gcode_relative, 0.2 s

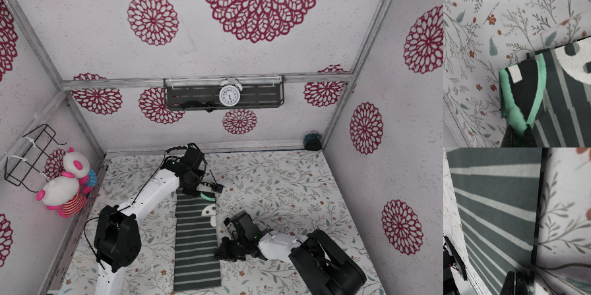R 224 -20 20, -2 73 -69, 6 -69 -72, 3. L 466 41 106, 36 -22 -91, -86 29 -41, 11. Camera -61 -44 887, 69 -1 -72, -3 -100 -2

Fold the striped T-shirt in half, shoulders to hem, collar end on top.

T1 G91 G1 X-0.2 Y0.0 Z-0.3 A0.0 B0.0 C0.0 S2.4
T2 G91 G1 X-14.9 Y-1.1 Z14.2 A0.8 B-0.8 C0.7 S0.0
